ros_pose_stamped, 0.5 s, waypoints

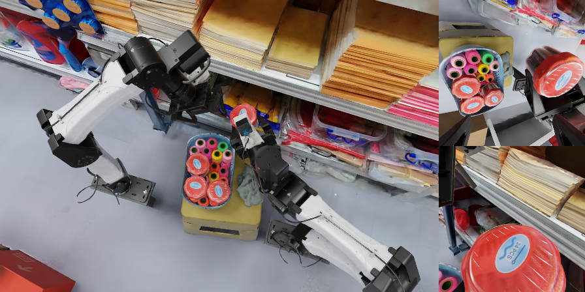R 236 -44 11, 82 54 -19, 58 -76 30, 64. L 197 48 59, 1 -51 -86, 19 -84 50, 88. Camera -91 -76 705, 32 11 -94, 29 -96 -1
right_pose: {position: {x: 0.2360, y: -0.0443, z: 0.0107}, orientation: {x: -0.695, y: -0.336, z: -0.629, w: 0.087}}
right_gripper: {position: 0.0637}
left_pose: {position: {x: 0.1974, y: 0.0475, z: 0.0594}, orientation: {x: 0.960, y: 0.096, z: -0.019, w: 0.262}}
left_gripper: {position: 0.0883}

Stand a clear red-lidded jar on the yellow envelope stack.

right_pose: {position: {x: 0.3356, y: -0.0269, z: 0.1315}, orientation: {x: -0.721, y: -0.274, z: -0.610, w: 0.181}}
right_gripper: {position: 0.0232}
left_pose: {position: {x: 0.1486, y: 0.0386, z: 0.0306}, orientation: {x: 0.936, y: -0.274, z: 0.024, w: 0.219}}
left_gripper: {position: 0.0882}
